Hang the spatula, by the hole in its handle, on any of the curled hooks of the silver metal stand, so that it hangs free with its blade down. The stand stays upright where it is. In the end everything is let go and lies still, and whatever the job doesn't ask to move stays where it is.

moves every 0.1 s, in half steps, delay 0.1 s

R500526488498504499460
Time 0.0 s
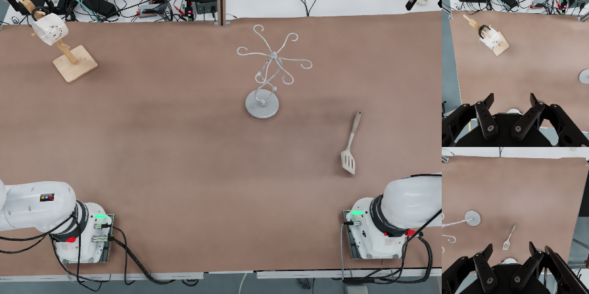C569 R637641405502600492600498507089e630586293 L367633403496600494600504509089e369586291

R498550474497508501460
R498574462497510501461
R498584453497514501478
R497584443497514501493
R496556450500512500500
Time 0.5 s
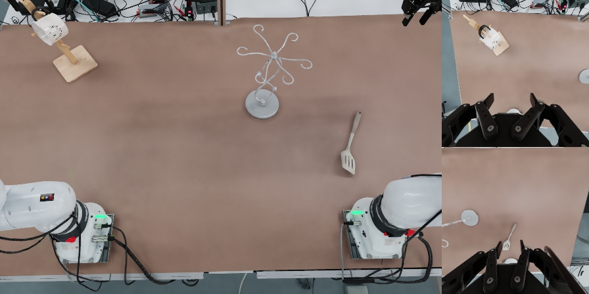C569 R637652402502599488600498504049e630585291 L367633403496600494600504509089e369586291

R497554448502512501500
R497556448502514501500
R497568443502516501500
R497552452502514501500
R497556452504514502500
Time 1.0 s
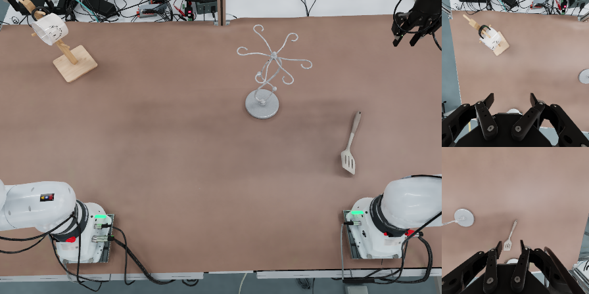C569 R637666395502599485600498497049e630585287 L367633403496600494600504509089e369586291

R495560451503514504500
R494570449501516503500
R493552455503512504500
R493554455503514504500
R492558457503514504500
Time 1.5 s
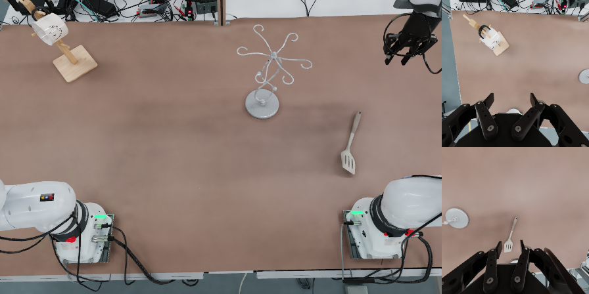C569 R637680389501598483600497491049e630584284 L367633403496600494600504509089e369586291

R492568452503516504500
R493552459503514504500
R493554459503514504500
R493556459502516505500
R492566457502516505500
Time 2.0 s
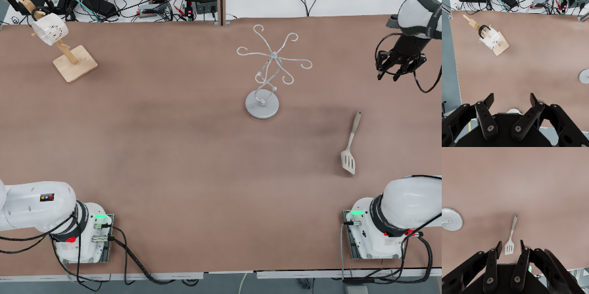C569 R636693383500598481599497485049e630584283 L367633403496600494600504509089e369586291

R494550465501514503500
R494556465501514503500
R493562467501516503500
R493574467500518504500
R496560475500514504500
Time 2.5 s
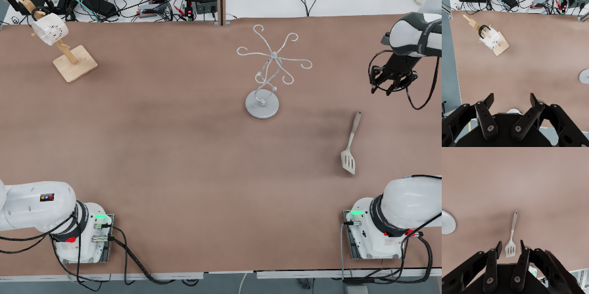C569 R636705377498598480598498479049e630584284 L367633403496600494600504509089e369586291

R496566477498514504500
R495574479498516504500
R496586477498518504500
R496568482498514504500
R498572483498514504500
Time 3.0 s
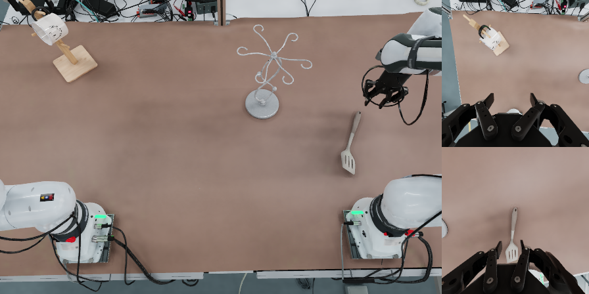C569 R636720371495597478596498472049e631585288 L367633403496600494600504509089e369586291

R496574486498516504500
R496580486498516504500
R498568487498514504500
R499564490498514504500
R500554496498512504500
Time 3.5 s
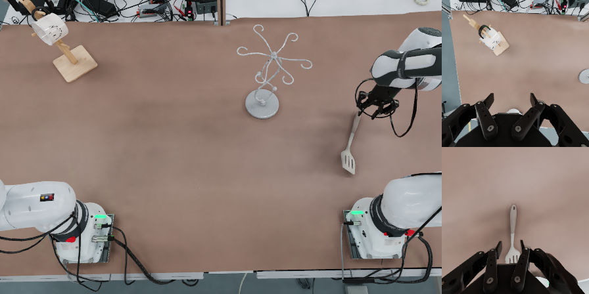C569 R635732368493597477594499467049e631586296 L367633403496600494600504509089e369586291

R499548497499512502500
R498542499499510502500
R498534499499510502500
R498528499499510502500
R499524502501508503500
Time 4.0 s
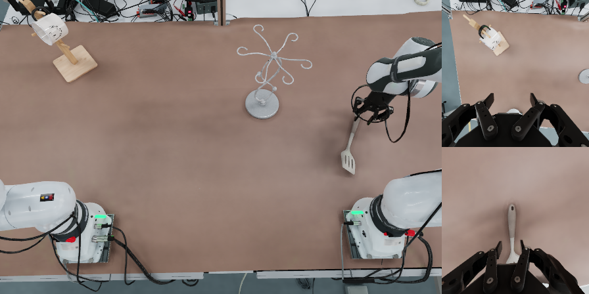C569 R635741367491597476593499463049e632588303 L367633403496600494600504509089e369586291

R499520502502508501500
R499520502502508501500
R499520502501508503500
R499516502499508502500
R499510502
